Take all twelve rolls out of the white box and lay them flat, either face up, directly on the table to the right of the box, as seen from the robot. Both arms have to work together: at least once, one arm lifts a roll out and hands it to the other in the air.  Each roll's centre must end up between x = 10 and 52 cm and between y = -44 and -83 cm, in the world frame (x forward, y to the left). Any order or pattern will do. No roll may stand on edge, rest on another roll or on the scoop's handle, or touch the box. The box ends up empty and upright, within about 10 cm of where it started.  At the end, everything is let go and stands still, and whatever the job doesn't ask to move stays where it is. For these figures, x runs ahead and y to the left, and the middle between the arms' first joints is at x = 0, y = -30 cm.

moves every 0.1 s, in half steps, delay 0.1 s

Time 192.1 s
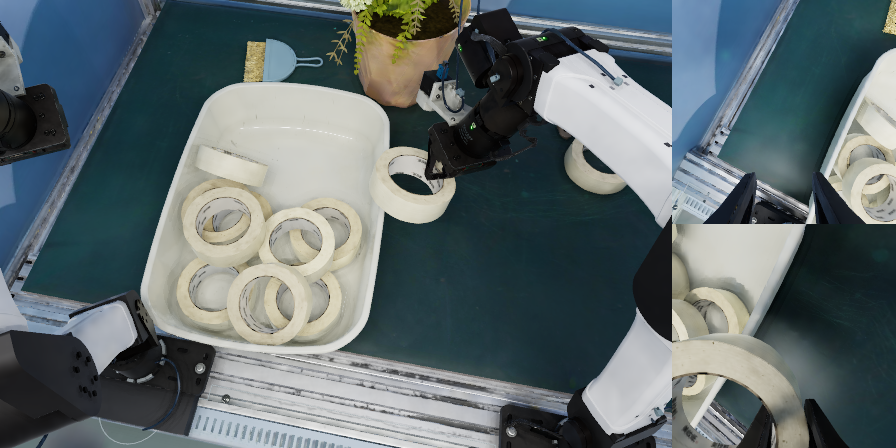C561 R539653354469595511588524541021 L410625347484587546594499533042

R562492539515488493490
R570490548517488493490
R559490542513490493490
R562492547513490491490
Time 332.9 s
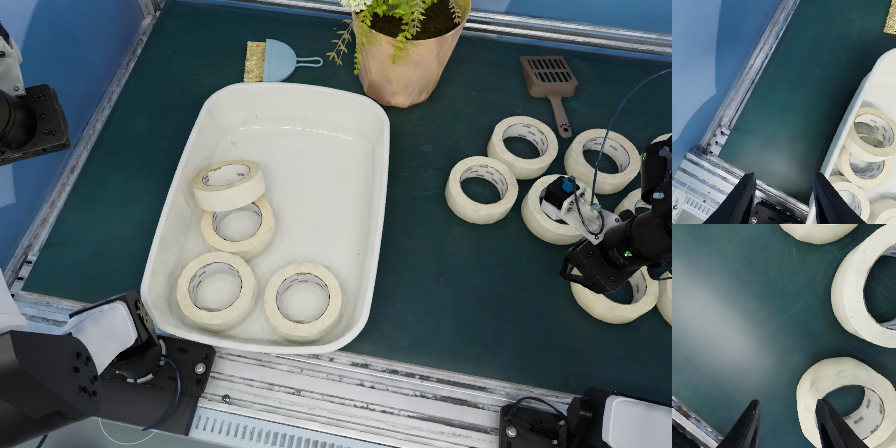C561 R582665322486597518577499564038 L410625347484587546594499533042

R411462495503482504500
R411458495503482504500
R413458494503484504500
R416456496503484504500
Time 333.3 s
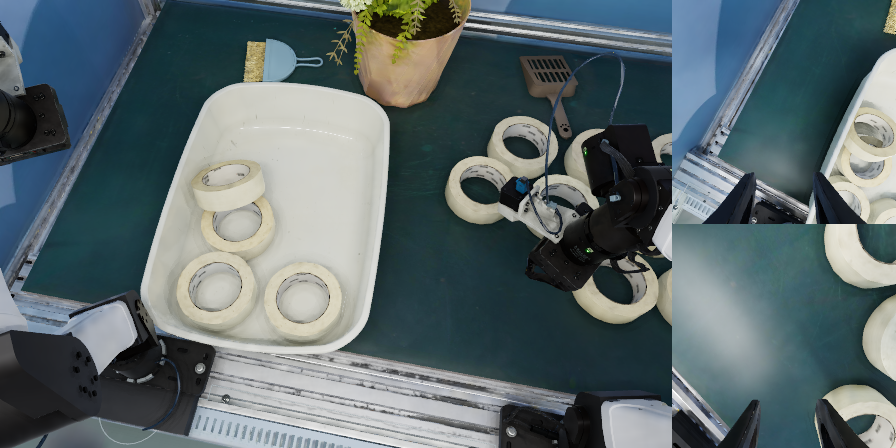C561 R568662321484597516566499575038 L410625347484587546594499533042

R416458498503486506500
R417458502501486506500
R415460504499488504500
R441470501499494504500
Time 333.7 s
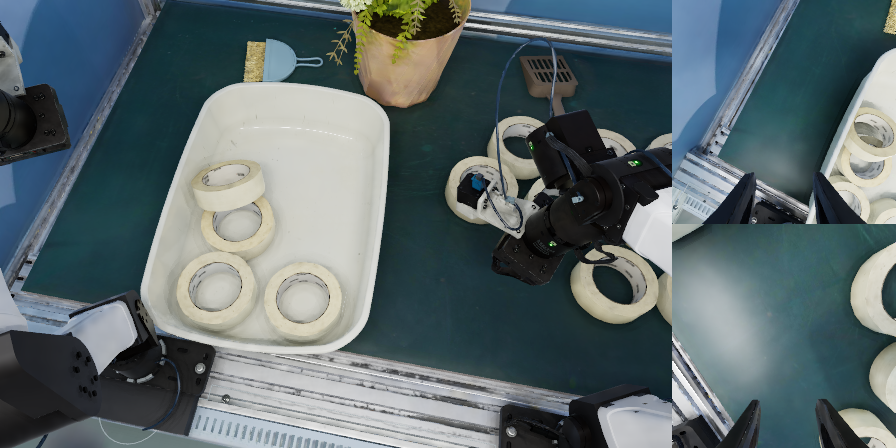C561 R554657322481597516557498582038 L410625347484587546594499533042

R440470497499494504500
R436470494499494504500
R416462498501488506500
R434468496501492506500
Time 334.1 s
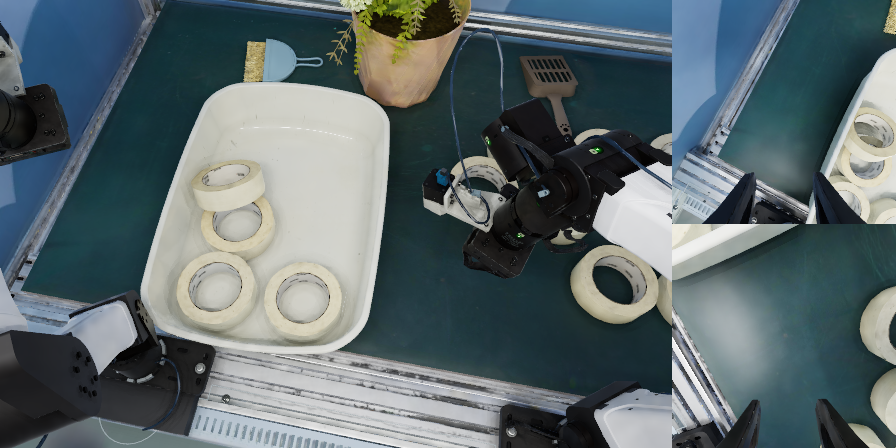C561 R543654322480597514550498586038 L410625347484587546594499533042

R438472494501494506500
R433474492499494506500
R413470492499490506500
R406474498499490506500
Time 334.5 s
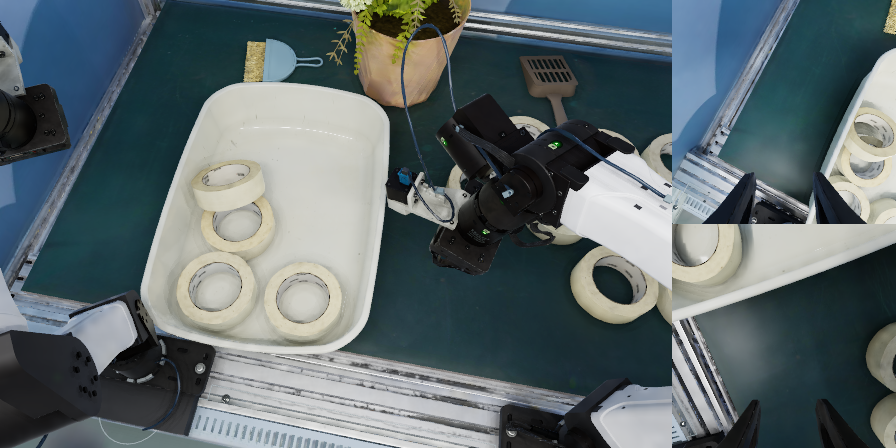C561 R532652322479597513544498590038 L410625347484587546594499533042

R409482503499492506500
R412488509499494506500
R411494513502496508500
R406496518502496510500
